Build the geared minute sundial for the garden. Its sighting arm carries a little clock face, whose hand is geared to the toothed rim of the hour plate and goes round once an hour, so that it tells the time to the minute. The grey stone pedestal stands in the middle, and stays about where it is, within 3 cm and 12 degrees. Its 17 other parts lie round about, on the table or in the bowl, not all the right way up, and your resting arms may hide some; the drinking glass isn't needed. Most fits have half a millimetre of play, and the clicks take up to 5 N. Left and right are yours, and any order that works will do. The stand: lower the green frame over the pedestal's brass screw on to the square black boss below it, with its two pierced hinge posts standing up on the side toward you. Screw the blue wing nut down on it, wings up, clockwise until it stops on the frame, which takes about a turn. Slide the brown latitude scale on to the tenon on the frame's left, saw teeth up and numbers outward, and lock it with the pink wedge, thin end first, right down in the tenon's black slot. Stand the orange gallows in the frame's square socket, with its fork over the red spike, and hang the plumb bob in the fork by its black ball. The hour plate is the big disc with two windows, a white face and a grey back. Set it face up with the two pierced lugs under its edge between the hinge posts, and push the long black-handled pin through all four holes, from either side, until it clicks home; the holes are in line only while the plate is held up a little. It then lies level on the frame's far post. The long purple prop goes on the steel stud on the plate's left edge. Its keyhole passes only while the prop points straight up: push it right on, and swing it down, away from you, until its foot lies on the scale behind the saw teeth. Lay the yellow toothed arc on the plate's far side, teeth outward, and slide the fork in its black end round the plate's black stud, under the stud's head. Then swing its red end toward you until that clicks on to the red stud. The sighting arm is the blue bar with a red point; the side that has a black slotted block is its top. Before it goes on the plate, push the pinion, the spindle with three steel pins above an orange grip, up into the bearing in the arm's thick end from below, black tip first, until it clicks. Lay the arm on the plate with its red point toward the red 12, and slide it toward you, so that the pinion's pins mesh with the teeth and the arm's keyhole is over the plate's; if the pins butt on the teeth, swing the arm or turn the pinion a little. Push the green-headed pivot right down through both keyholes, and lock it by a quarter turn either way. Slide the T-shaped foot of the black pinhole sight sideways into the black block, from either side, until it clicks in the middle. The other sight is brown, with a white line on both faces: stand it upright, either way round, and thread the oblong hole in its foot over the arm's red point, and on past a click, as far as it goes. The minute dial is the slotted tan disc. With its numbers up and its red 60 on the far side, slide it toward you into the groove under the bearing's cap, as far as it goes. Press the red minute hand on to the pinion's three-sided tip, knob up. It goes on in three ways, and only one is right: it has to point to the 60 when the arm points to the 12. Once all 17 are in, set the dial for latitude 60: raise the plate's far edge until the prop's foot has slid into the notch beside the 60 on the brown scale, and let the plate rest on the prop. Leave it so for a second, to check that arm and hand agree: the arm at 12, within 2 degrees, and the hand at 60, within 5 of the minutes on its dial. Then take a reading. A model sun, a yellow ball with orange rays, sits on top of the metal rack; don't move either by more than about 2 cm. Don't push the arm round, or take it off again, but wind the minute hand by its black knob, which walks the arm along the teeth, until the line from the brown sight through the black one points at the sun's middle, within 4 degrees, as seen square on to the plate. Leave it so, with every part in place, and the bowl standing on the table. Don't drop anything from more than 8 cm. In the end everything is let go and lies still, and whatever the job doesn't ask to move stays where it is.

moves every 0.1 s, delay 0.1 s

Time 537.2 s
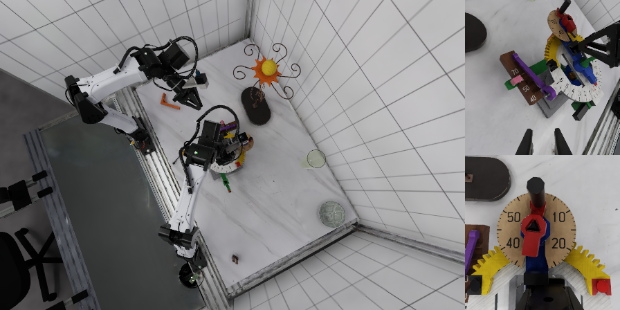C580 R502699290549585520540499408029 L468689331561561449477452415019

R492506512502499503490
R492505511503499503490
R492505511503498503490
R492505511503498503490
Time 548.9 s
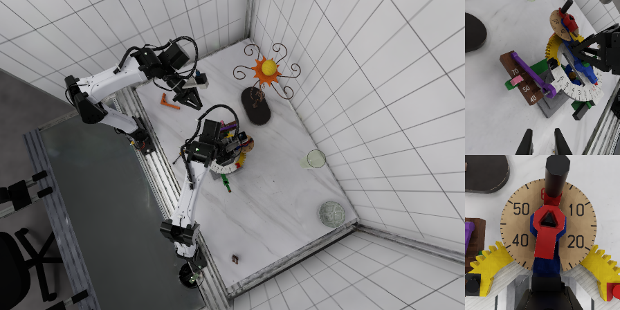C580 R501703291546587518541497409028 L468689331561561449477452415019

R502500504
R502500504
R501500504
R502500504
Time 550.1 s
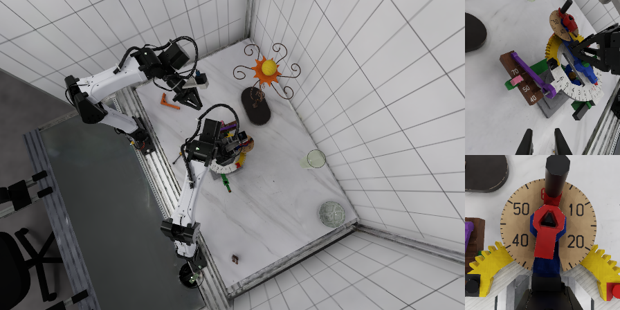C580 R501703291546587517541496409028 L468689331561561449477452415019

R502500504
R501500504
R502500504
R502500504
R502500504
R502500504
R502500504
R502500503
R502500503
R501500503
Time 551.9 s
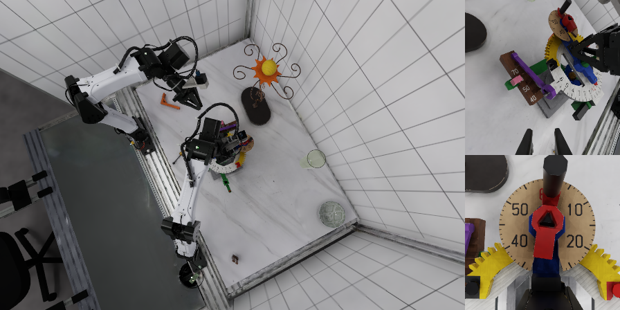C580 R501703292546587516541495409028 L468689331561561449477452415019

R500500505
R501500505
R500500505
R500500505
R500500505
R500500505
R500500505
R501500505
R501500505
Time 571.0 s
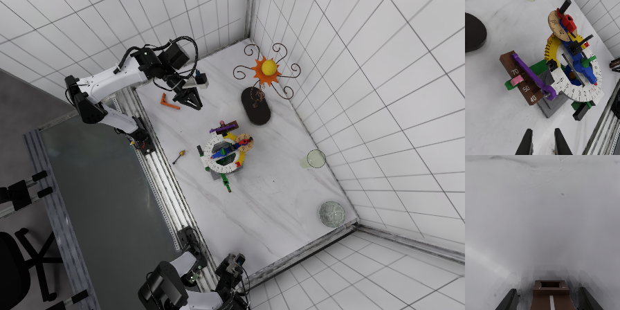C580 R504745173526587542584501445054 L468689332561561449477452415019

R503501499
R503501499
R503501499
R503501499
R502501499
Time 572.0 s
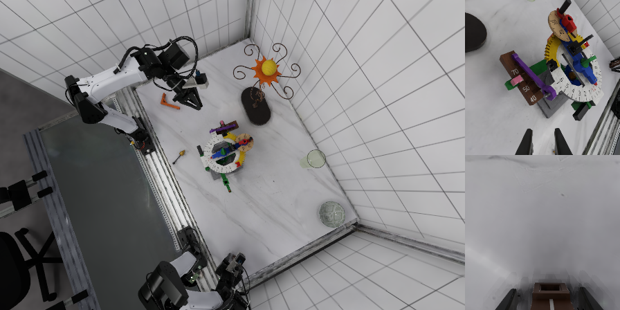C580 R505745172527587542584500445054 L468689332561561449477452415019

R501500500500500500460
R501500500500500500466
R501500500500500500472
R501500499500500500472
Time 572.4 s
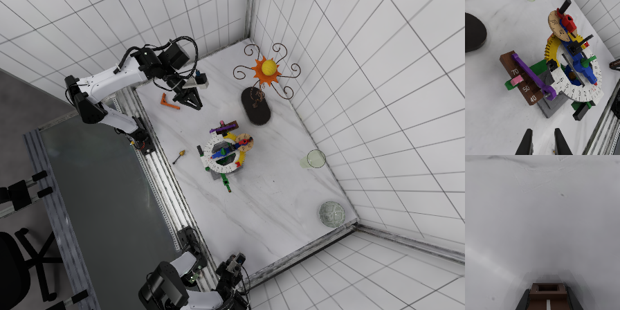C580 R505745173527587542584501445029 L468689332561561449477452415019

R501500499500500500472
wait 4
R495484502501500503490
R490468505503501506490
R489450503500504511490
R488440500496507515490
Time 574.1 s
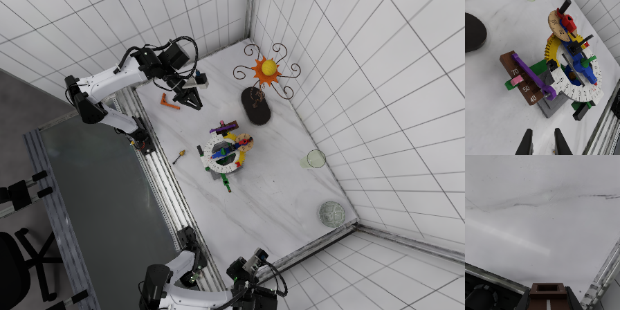C580 R513708184504599516570509429029 L468689332561561449477452415019

R503480515484519502490
R503482517486518498490
R505482521487517495490
R505482523488515493490
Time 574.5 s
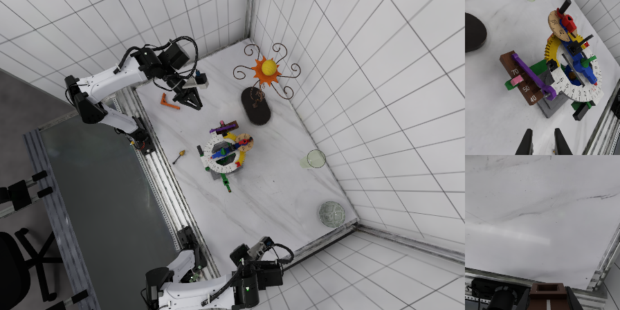C580 R514703194505600503561500421029 L468689332561561449477452415019

R505481527490514491490
R504483527492514490490
R504482530492514489490
R504486518494512491490
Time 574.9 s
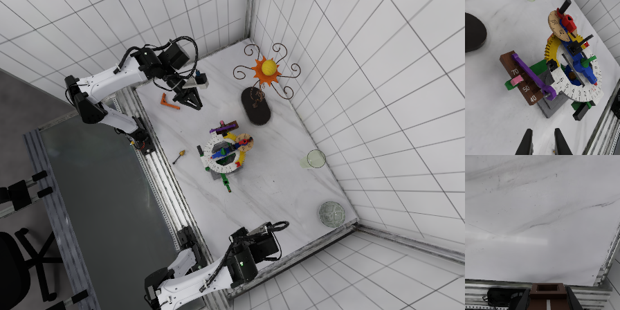C580 R514699207511599496556491418029 L468689332561561449477452415019

R503487518496511490490
R501487520497511489490
R500484531497509486490
R502486524498508488490
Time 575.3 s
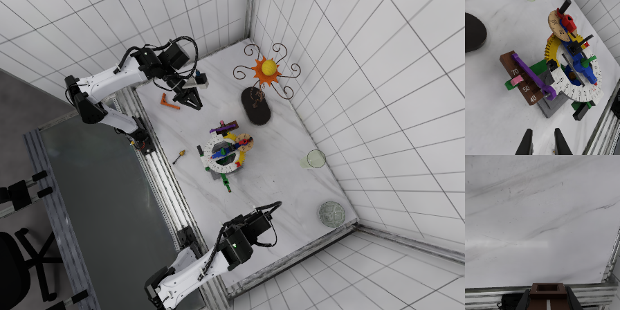C580 R512697217516598493551486415029 L468689332561561449477452415019

R501488522499509488490
R499488523500509487490
R496486532501508486490
R499487524501507488490
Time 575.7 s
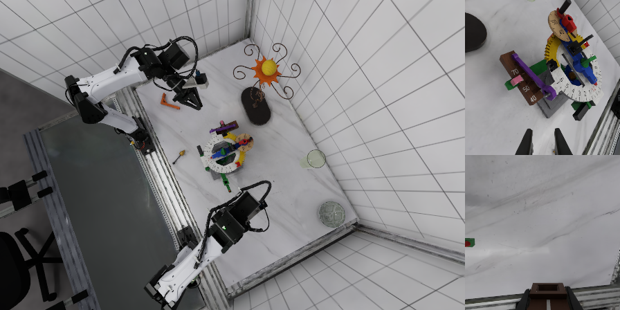C580 R508696227523597493548482414029 L468689332561561449477452415019

R501488523503508487490
R499488525504508487490
R496487534505507485490
R499487530506506487490
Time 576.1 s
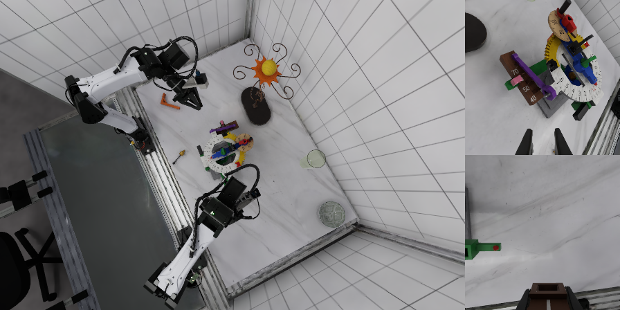C580 R503695237528596494545481412029 L468689332561561449477452415019

R499489529506507487490
R496489529507507487490
R491488536508506486490
R495489529508505487490
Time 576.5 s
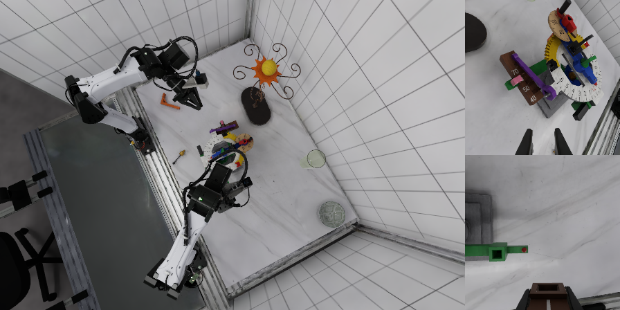C580 R497695247534594497542482411029 L468689332561561449477452415019

R495490528509506488490
R493490529510506488490
R488490534511505488490
R492491529510504489490
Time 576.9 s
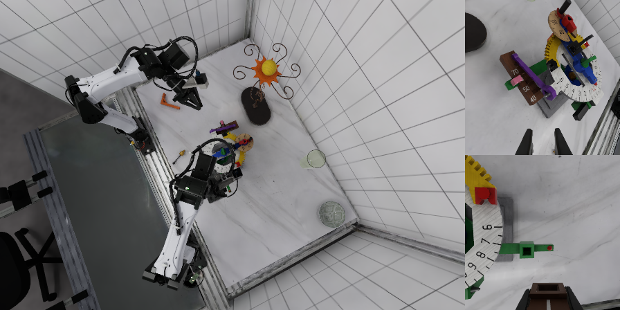C580 R490695256538592502541485410029 L468689332561561449477452415019

R492492529511505489490
R491492530512505489490
R486493536513504489490
R490492531512503490490
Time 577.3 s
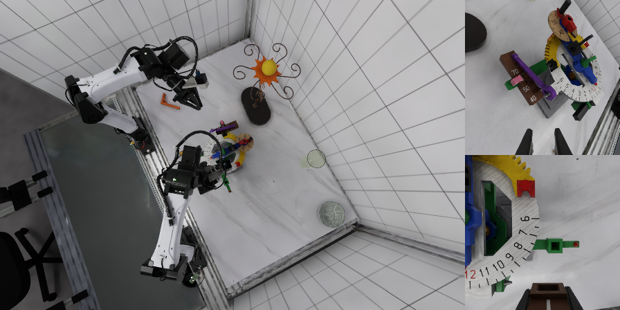C580 R483697264542591508540489409029 L468689332561561449477452415019

R491496529511504491490
R490500528511503492490
R488503529511503492490
R489504527510502492490
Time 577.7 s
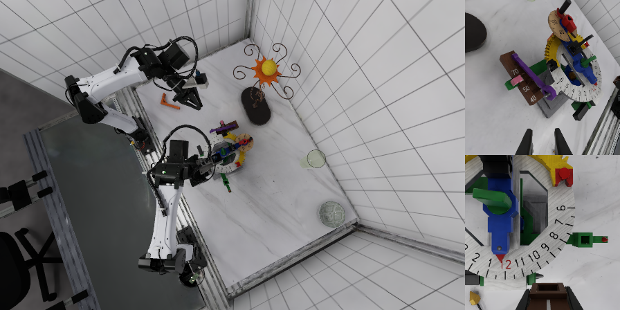C580 R475699272543589514541494409029 L468689332561561449477452415019

R497507522508502493490
R504508518506502493490
R507507515505502493490
R507505514505501493490
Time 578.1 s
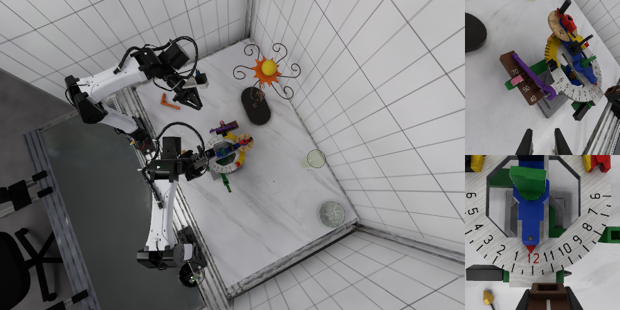C580 R472704276544588517541497409029 L468689332561561449477452415019

R506504513504501493490
R507501511504501493490
R511498509503501494490
R514495506502500495490
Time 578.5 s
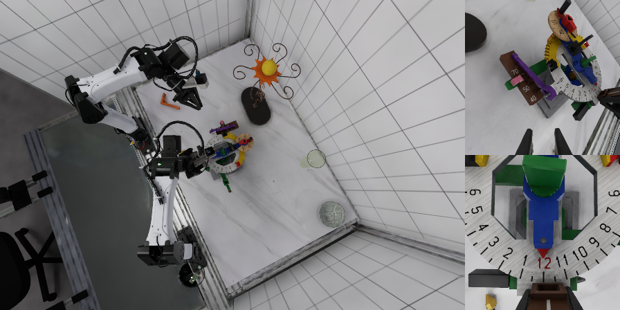C580 R471707279544588518541498409029 L468689332561561449477452415019

R516494505502500496490
R514496506502500496490
R511497507502501497490
R508497507502500497490
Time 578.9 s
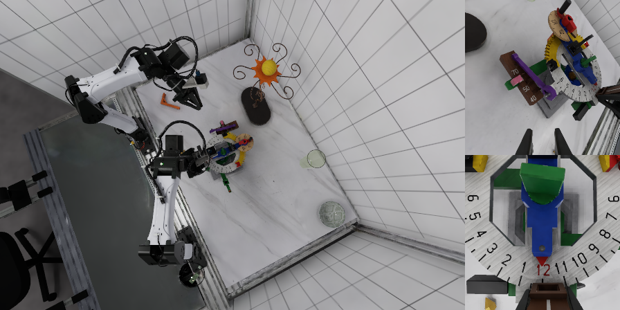C580 R473707279544588518541498409029 L468689332561561449477452415019

R507497506502500497490
R507497506502500497490
R507497506502500497490
R507497506502500497490
R507497506502500497490
R507497506502500497490
R507497506501500497490
R506497504501500497490
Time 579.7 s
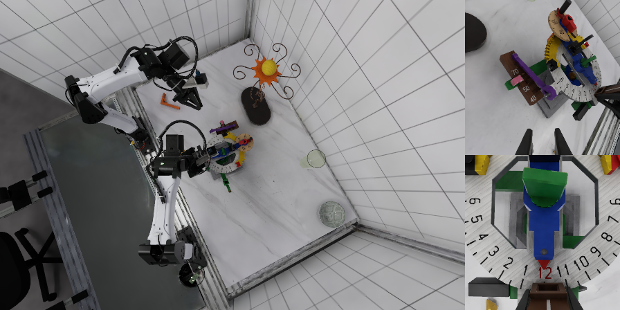C580 R473707280544588519541499409029 L468689332561561449477452415019

R505497503501500497490
R504497501
R504497500
R504497499
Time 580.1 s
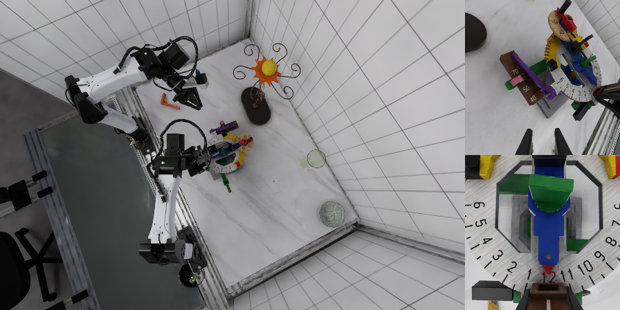C580 R474707281544588519541499409029 L468689332561561449477452415019

R504497499
R504497499
R504497499
R504497499
R504497499
R504497499
R504497499
R503497499
R502498499
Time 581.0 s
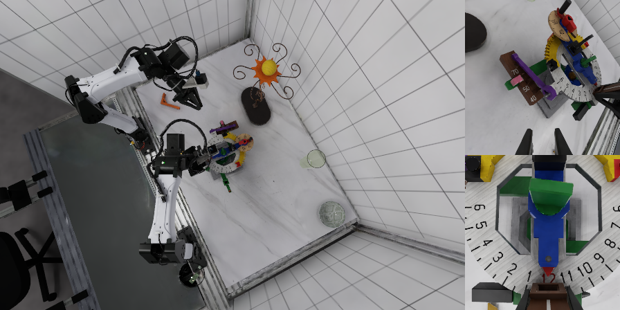C580 R474706281546587519541498409029 L468689332561561449477452415019

R501498499
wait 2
R501499498499500501490
R502500497498501501490
R503499500499501501490
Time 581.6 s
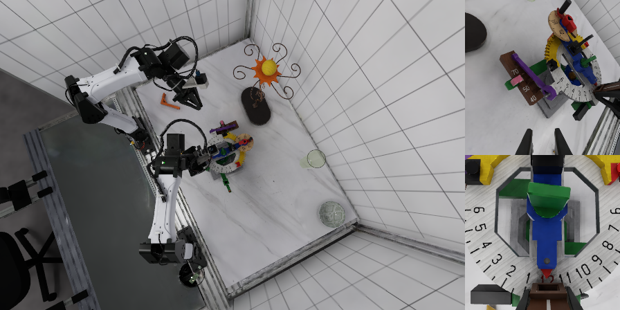C580 R475706280546587519541498409029 L468689332561561449477452415019

R503498503500500501490
R501497504
R499497502
R498498502
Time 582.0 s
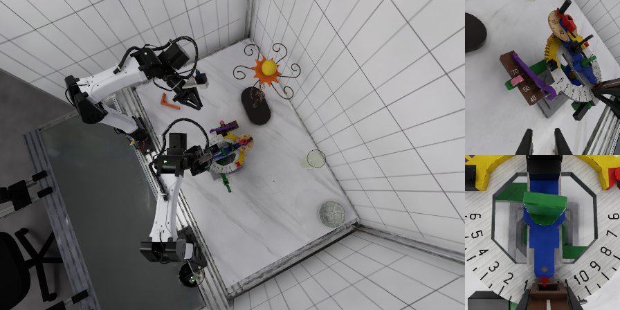C580 R476706281547587518540498408029 L468689332561561449477452415019

R498498501
R498498501
R498498501
R498498501
R498498501
R498498501
R498499501
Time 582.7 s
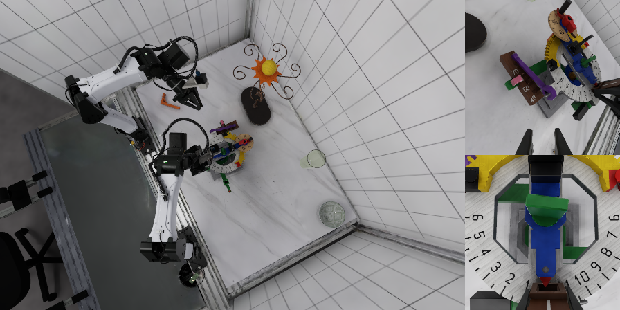C580 R476706281547586519540498409029 L468689332561561449477452415019

R498501500
R498502499
R498502499
R498502499
R498502499
R498502499
R498502499
R498502499
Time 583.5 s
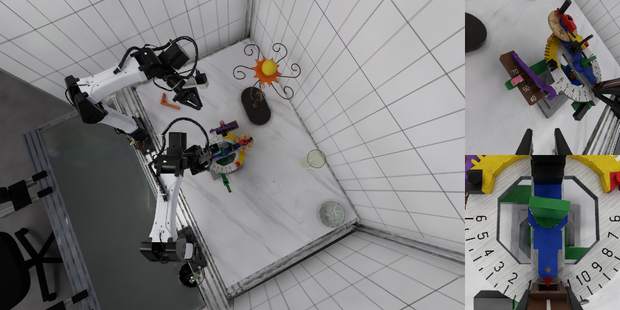C580 R476706282546587519541498409029 L468689332561561449477452415019

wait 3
R500502499500501501490
R501501500
R502501500
R504501501
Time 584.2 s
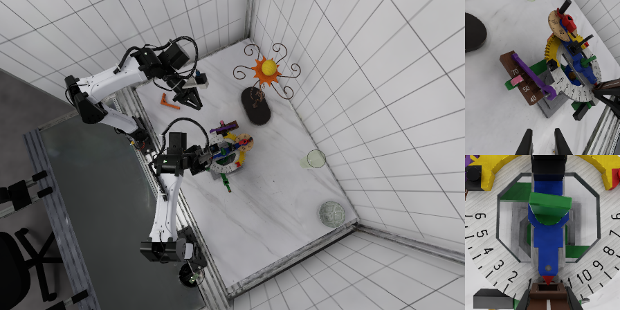C580 R476706281545587519541498409029 L468689332561561449477452415019

R504500501
R505500502
R504499502
R504499502
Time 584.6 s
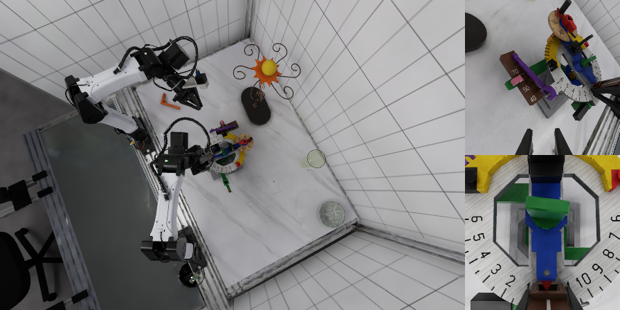C580 R477706282545587518540498408029 L468689332561561449477452415019

R504499503
R504499503
R505499503
R505499503
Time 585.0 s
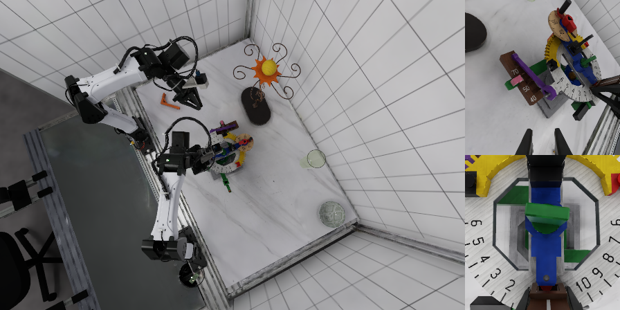C580 R478707282545587518540498408029 L468689332561561449477452415019

R505499503
R506498504
R507497505502500498490
R509496506503501497490
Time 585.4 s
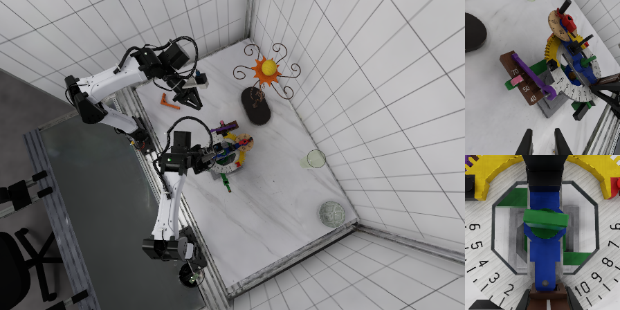C580 R479706282545588518540498408029 L468689332561561449477452415019

R511496507503501497490
R511496507504502497490
R512496507504502497490
R511497506503501497490
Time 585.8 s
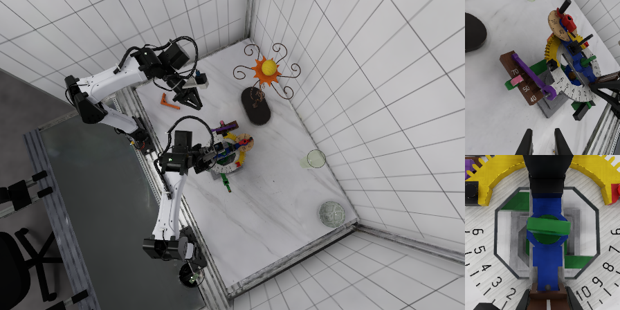C580 R480706283545587519540499408029 L468689332561561449477452415019

R512497506502501497490
R513497507502502497490
R514497507503502497490
R513498506502502497490
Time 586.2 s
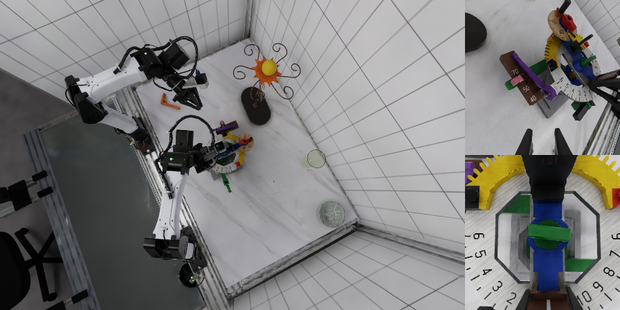C580 R481706284545587519540499408029 L468689332561561449477452415019

R511498505502501498490
R511498505502501498490
R511498505
R511498505
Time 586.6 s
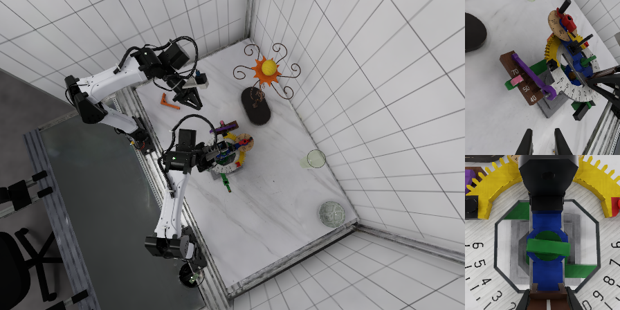C580 R483706284545587519540499408029 L468689332561561449477452415019

R512496506502501497490
R513495506503502496490
R513494506504502495490
R514493506504503494490
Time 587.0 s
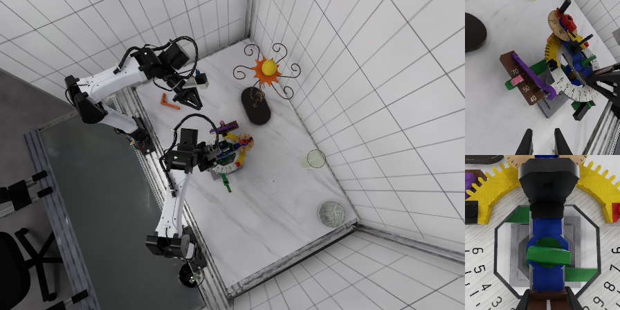C580 R484706285545587519540499408029 L468689332561561449477452415019

R517492507505503493490
R519490508506504493490
R522489509507505492490
R522488509507505491490
R525487510508505490490
R527486511509506489490
R530484512509507488490
R530484512509507488490
R533482513510507487490
R535480514511508486490
R537479515512509485490
R500500500500500500490
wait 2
R502499500
R502499500500500499514
R502499500500501499510
R502499500500501499509
R502499500
R502500500
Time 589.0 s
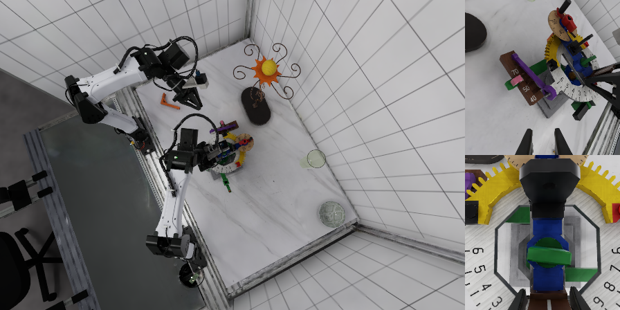C580 R484706285545587519540499408038 L468689332561561449477452415019

R502499500
R502499500
R494489492499501499500 L495505504497494505519
R486479485497501499500 L489510508494488509519
R487479485497501498500 L488511508494488510509
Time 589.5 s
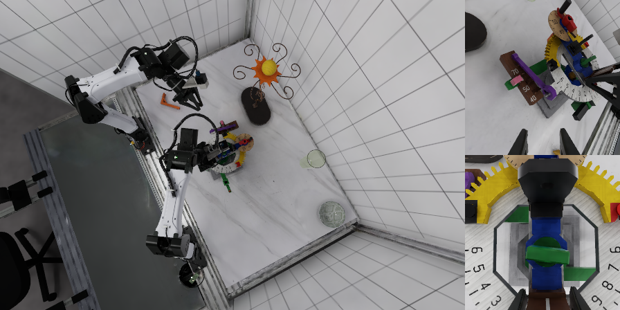C580 R483704284545588517540497408038 L467690332561561449481449416038

R485471486501496499500 L487511510494485511500
R486465486504493500500 L488509512494484511500
R488461487506492501500 L488509512495484510500
R498461484512486501500 L487511515494482511500
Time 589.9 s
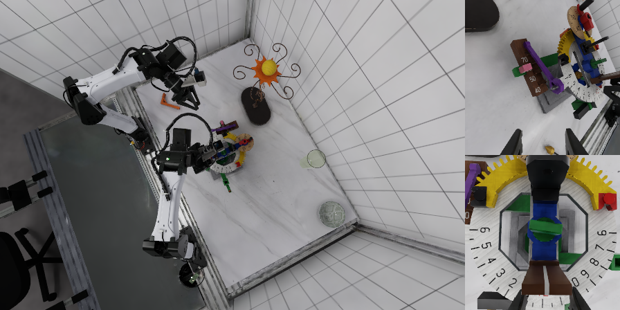C580 R479698281544588519544497410038 L464693335561564454498442418038

R509467481515481501500 L486513516493479512500
R516477475516477501500 L485513518492477513500
R521480478517474501500 L485513519492476513500
R519485483518471500500 L485513518492476513500
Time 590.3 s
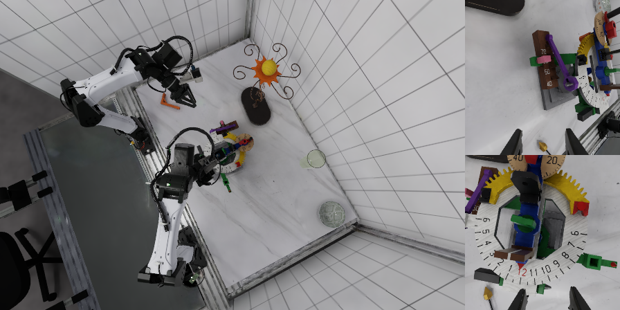C580 R484692270538586534557507418038 L460696340562568460521437425038

R517488487518468500500 L484514518491476513500
R516490489518467499500 L483514517491475513500
R516489491519466499500 L482514517491475513500
R514489493519466498500 L481514515491475512500
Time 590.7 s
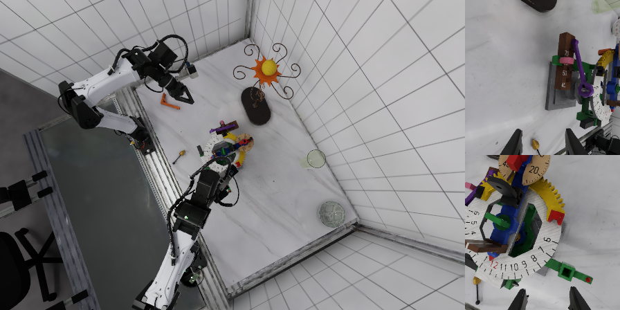C580 R494692260525582551573518434038 L455700344561572468545434440038

R513489493519466498500 L481514515491475512500
R513489495519466498500 L481515514491475512500
R513489495519466499500 L481514514491475512500
R513491496519467499500 L480515514491474511500
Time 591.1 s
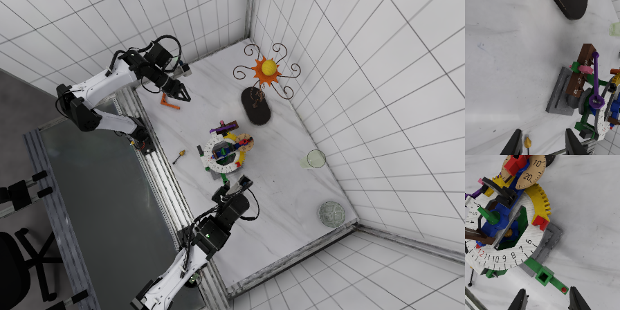C580 R504691254511575565585527454038 L450704348560576474564435459038

R513493496518468499500 L479514514491474511500
R512489496519469499500 L479515513491474511500
R513486496519471499500 L479514512491474511500
R517487499518474497500 L479515511492475511500
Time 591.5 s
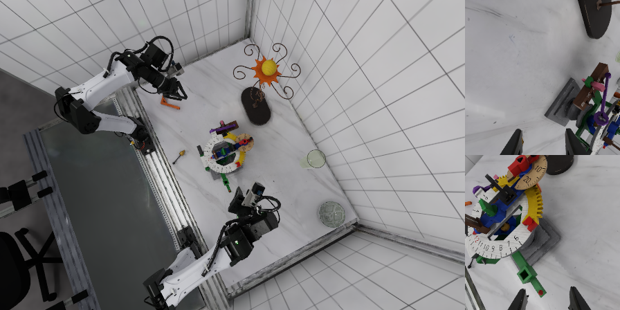C580 R515693250494567574592533478038 L444708351558579481578439483038

R521490501516478496500 L479514510492475510500
R513491502513483497500 L484511508494480508500
R502489503511488498500 L483512508494480508500
R491488504509492499500 L481513509493478508500
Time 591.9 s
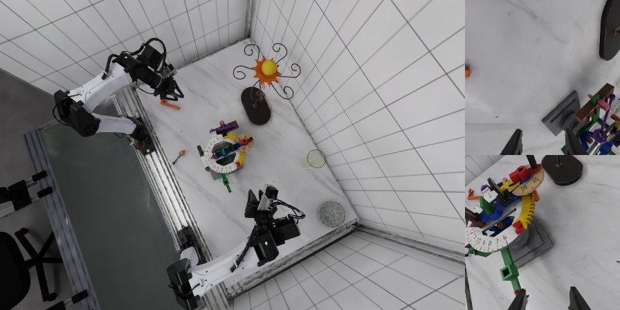C580 R524694249485561578595531494038 L439711353555582485583445504038

R489487504507494500500 L477515509492475509500
R491488504507496500500 L476515509492474510500
R492489504506497501500 L477515508492473510500
R492490504506497501500 L476516508492473510500
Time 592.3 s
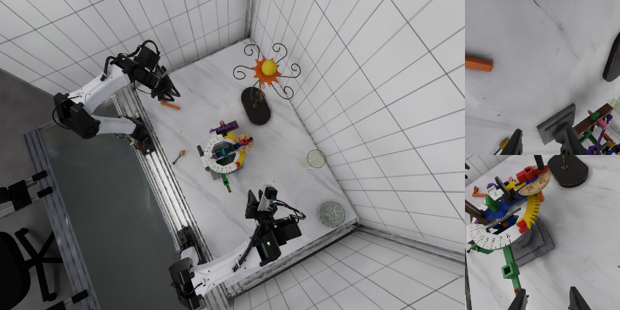C580 R523693249483560578595530497038 L434715355552585491583452528038

R493490504506498501500 L475516507492472509500
R493490504506498501500 L475516506492472509500
R493490504506498501500 L475516505492472509500
R493490504506498501500 L476516505492472509500
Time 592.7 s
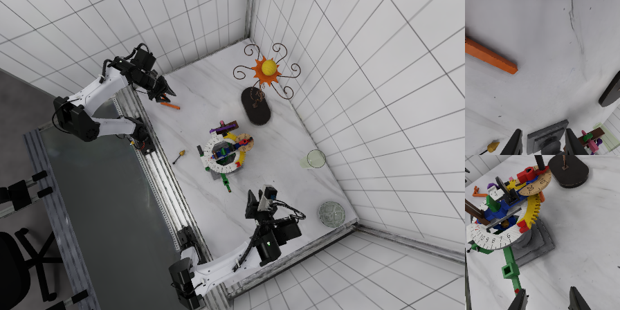C580 R523693249483560578595530498038 L427719357547588496576461552038

R493490504506498501500 L475518504491472509500
R493490504506498501500 L475519504491472510500
R493492503505498501500 L474518503492472509500
R495493502503498501500 L474515503494471508500
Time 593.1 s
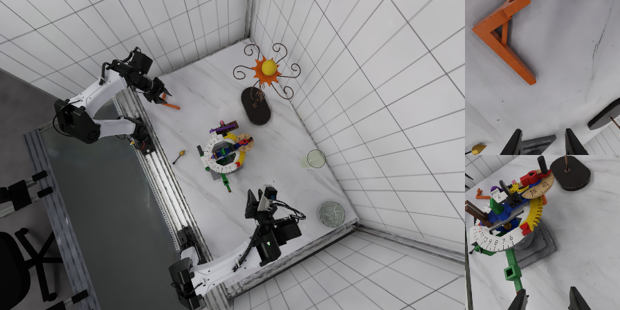C580 R522692250481557580595532499038 L421724358542591499562472573038

R496496501 L474515502494471508500
R497497500 L475515503494471508500
R497497500 L481513502495479507500
R498497500 L483514501496482506500
